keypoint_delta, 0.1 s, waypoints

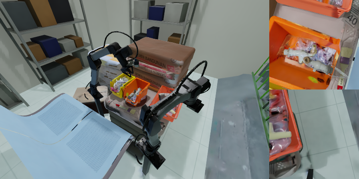R 340 546 474, 34 88 33, 69 1 -73, 92. L -29 524 795, 49 86 -14, -28 1 -96, 52. Camera 841, 0 66 75, 100 0 0

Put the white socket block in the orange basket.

done
